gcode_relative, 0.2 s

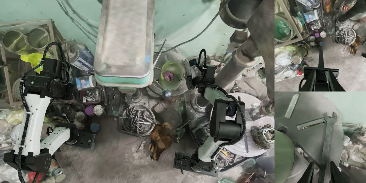R 437 -221 13, 55 33 -77, 52 -86 -1, 31. L 167 324 196, 24 2 -97, 9 -100 0, 23. Camera -70 -34 1041, 34 7 -94, 20 -98 0

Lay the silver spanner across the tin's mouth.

T1 G91 G1 X-0.1 Y0.0 Z-1.0 A-0.1 B-0.3 C0.3 S0.0
T2 G91 G1 X0.0 Y0.0 Z0.0 A0.0 B0.0 C0.0 S23.7
